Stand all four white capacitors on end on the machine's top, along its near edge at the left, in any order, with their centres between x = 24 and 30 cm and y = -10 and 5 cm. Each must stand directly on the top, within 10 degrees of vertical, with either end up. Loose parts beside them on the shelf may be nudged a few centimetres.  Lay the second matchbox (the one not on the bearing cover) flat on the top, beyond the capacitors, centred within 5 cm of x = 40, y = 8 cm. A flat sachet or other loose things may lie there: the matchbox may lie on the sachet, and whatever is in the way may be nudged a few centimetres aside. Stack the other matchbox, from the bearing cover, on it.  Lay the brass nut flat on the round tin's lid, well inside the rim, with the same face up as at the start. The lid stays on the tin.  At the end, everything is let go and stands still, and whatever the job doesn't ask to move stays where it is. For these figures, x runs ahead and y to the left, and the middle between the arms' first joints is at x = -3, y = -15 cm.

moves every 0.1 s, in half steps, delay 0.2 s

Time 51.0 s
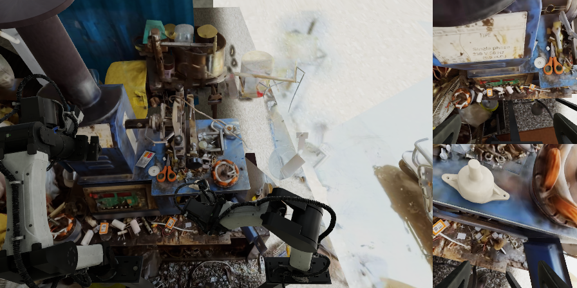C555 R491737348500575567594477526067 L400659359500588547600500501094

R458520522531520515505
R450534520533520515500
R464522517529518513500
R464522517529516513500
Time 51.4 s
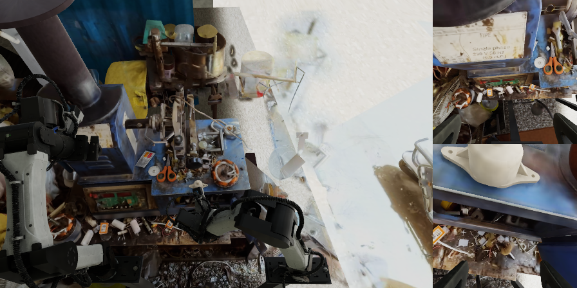C555 R486747347502570571596478519072 L400659359500588547600500501094

R462524521531518515500
R454538522531516515500
R468526517527514510500
R468524517527514510505
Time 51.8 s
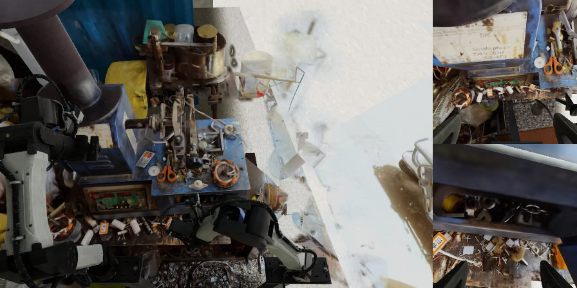C555 R481758347504566575597480513072 L400659359500588547600500501094

R462526521529514513505
R454540520531514515500
R473526516527510508500
R471524515527510508500
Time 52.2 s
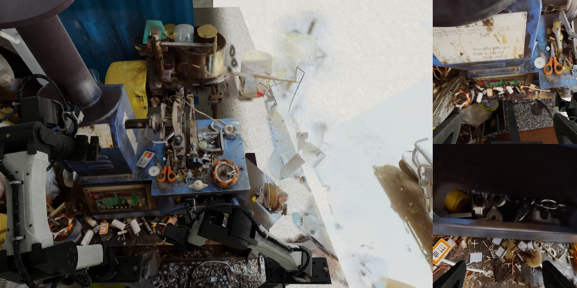C555 R475766348504562578598484508076 L400659359500588547600500501094

R460524521527512510500
R446536521529512513500
R467522515525510508500
R469518511524508504500
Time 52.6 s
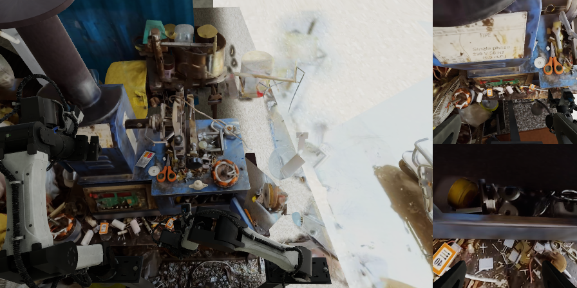C555 R469776349504558581599488504076 L400659359500588547600500501094

R459516510522508506500
R447520511520508506500
R457520504516508501505
R474516502514508497505
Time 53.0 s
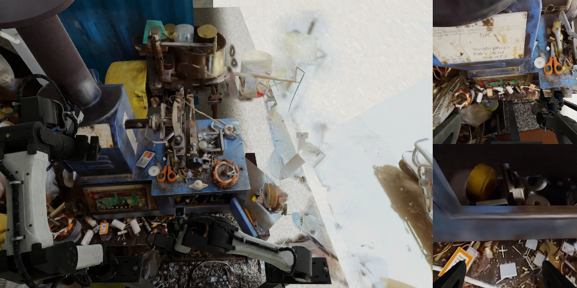C555 R460783350501555583600496501076 L400659359500588547600500501094

R482510502514506495500
R496500504515506493500
R498496504515506491500
R497492506515506491500
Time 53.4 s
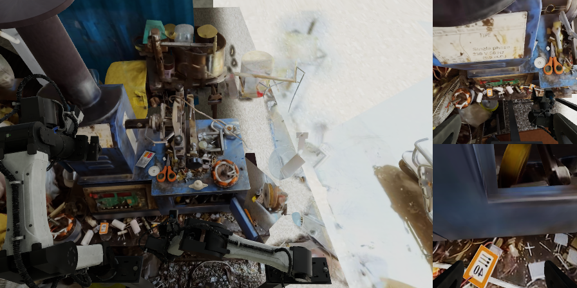C555 R452788349500555583600500500080 L400659359500588547600500501094

R495490506515504493500
R501490506515504491500
R505490507515504491500
R503490506515504491500
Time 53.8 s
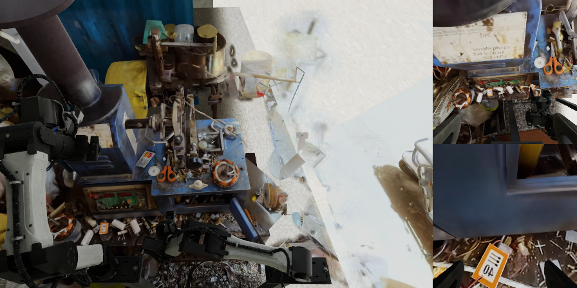C555 R449790349499555584600502500080 L400659359500588547600500501094

R501488506515504491500
R501486506515504491500
R505484507515504491500
R511484507515504491500
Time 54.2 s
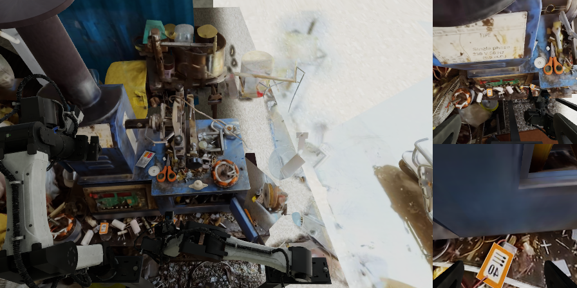C555 R447790349499555584600503500080 L400659359500588547600500501094

R515484507515506491500
R515484507515506491500
R515484507515504491500
R515484507515504491500
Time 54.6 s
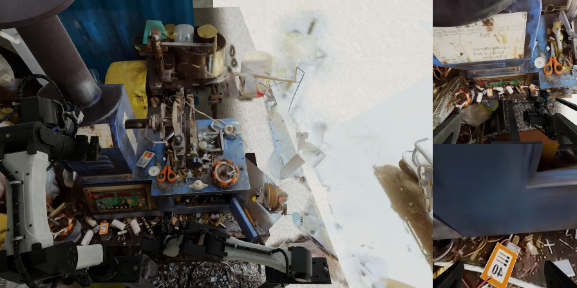C555 R447790349499555584600503499080 L400659359500588547600500501094

R515484507515504491500
R515484507515504491500
R515484507515504491500
R515484507515504491500
R515484507515504491500
R514486505513504491500
R510488505511502493500
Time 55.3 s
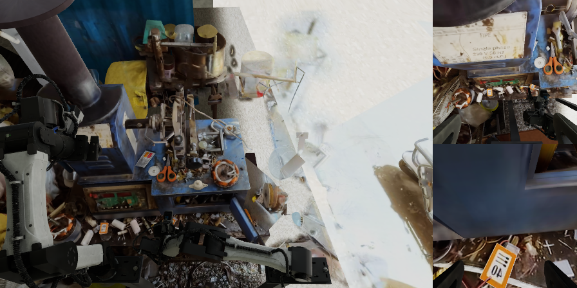C555 R448790349500553585600502499080 L400659359500588547600500501094

R506490503508502497500
R502492504506502499500
R502494504
R502494502
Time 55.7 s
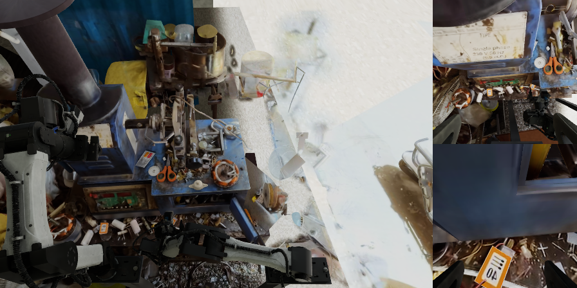C555 R449789350502551586600500498080 L400659359500588547600500501094

R502494502
R502494502
R502494502
R502494502
R502494502
R502494502
R500496502
R500496502
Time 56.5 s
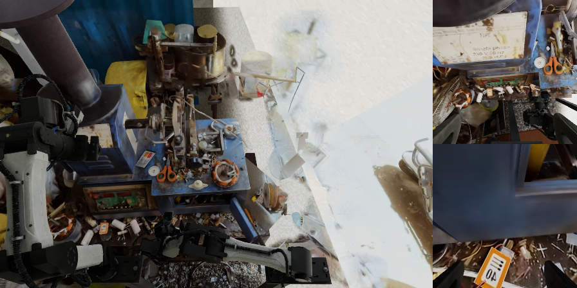C555 R449789350503550587600499498080 L400659359500588547600500501094

hold
hold
hold
R497512506
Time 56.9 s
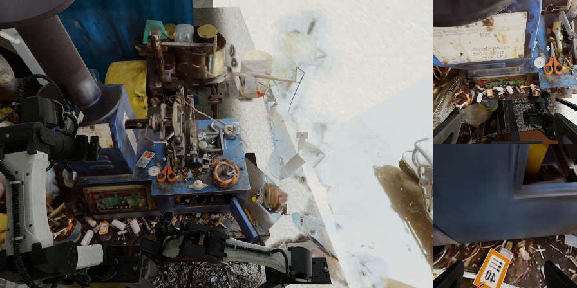C555 R449789350503549587600499497080 L400659359500588547600500501094

R495524512
R495536516
R499540516
R499530512
R499522514
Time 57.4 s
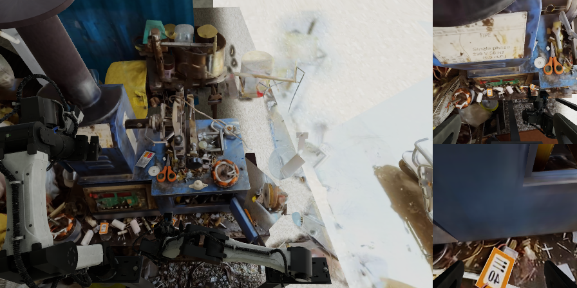C555 R448793350502549587600501497080 L400659359500588547600500501094

R499516516
R499512514
R503514514
R505516514499498494500
